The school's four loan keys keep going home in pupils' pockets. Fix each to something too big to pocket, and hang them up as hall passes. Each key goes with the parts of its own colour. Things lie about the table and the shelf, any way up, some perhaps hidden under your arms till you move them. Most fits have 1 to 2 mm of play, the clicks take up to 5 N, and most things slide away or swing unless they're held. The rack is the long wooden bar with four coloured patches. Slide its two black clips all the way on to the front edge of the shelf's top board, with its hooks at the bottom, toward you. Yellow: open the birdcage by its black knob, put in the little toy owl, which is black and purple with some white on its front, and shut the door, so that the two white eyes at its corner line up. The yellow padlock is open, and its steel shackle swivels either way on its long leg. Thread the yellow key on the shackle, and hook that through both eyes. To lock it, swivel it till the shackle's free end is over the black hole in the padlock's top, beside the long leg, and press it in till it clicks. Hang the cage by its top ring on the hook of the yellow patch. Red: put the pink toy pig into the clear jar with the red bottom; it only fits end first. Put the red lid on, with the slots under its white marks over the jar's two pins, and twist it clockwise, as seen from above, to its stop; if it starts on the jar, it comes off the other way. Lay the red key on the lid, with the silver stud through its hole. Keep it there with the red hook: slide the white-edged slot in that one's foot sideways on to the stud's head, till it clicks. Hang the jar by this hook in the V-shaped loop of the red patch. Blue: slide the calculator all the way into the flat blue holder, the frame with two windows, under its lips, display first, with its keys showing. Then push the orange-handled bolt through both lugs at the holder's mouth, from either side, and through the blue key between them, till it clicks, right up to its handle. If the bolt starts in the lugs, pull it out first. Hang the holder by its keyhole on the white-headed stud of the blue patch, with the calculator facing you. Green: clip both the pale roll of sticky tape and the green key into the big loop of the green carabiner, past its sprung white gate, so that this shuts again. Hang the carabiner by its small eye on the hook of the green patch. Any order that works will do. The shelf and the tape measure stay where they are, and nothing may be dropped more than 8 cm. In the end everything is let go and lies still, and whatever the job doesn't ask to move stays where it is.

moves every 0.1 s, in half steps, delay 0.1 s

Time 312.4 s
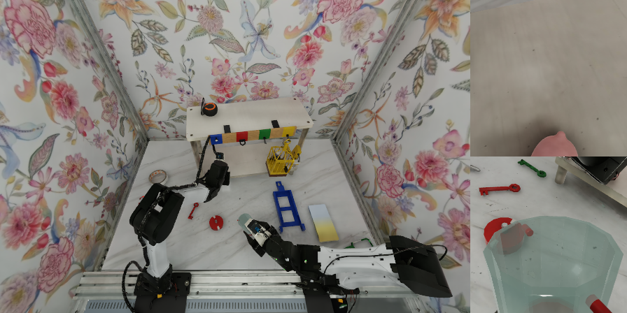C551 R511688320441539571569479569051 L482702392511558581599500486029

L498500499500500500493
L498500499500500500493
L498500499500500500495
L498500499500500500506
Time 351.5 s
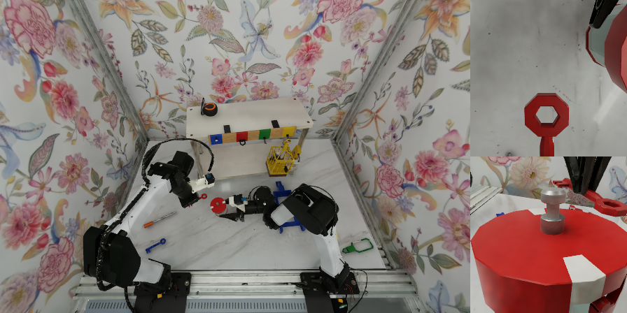C551 R482694340400506495494488599051 L460682344524596513543501410007

R509534479483484493490 L549458470501586496493
R508536484484490492490 L545466472501580496493
R507538490484494492490 L540472476501570496493
R507538493485496490490 L536476478500564493493
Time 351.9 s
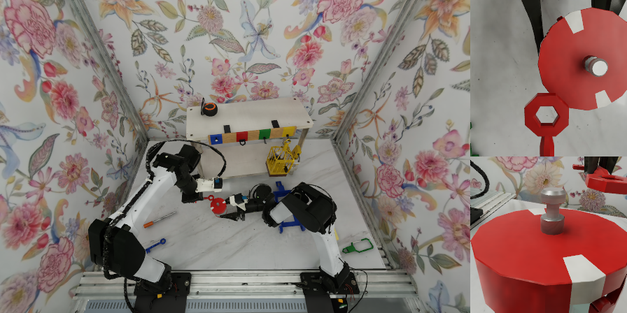C551 R482694338401504488487489599051 L467677342527596504504503400007

R506534494487496491490 L537478484501556491493
R507524497490498493490 L540478490503552492493
R506518499492500494490 L534498489500540493493
R503512499495500497490 L525520483497532493493
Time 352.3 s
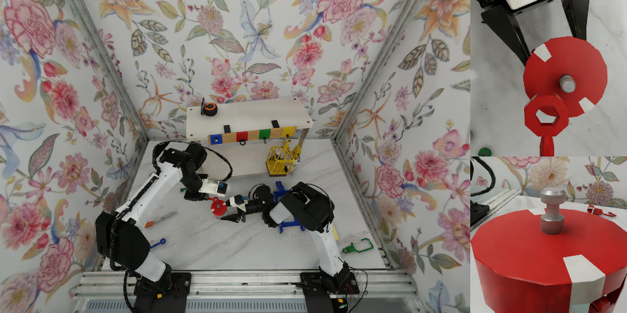C551 R483697337401506486485494599051 L472676342528596498479505402007

R501510498 L515520484496520495493
R501506498 L510514485496514495493
L510500492497510493493
L508496491497506493493
